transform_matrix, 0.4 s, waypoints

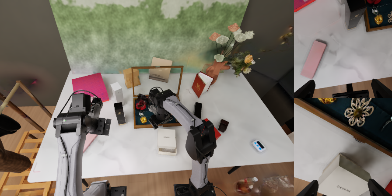R 330 -68 130, -4 -1 -100, 52 -86 -1, 78. L 245 239 286, 42 -4 -91, -13 -99 -1, 90. Camera -71 43 879, 63 -4 -78, -4 -100 2
right matrix: 0.856 0.516 -0.035 0.330 0.516 -0.856 -0.014 -0.068 -0.038 -0.006 -0.999 0.130; gripper: 0.078
left matrix: 0.897 -0.130 0.422 0.245 -0.123 -0.991 -0.044 0.239 0.424 -0.012 -0.906 0.286; gripper: 0.090

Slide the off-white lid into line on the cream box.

right matrix: 0.852 0.516 -0.089 0.327 0.514 -0.856 -0.050 -0.070 -0.102 -0.003 -0.995 0.107; gripper: 0.076
left matrix: 0.897 -0.130 0.423 0.245 -0.123 -0.991 -0.043 0.239 0.425 -0.014 -0.905 0.286
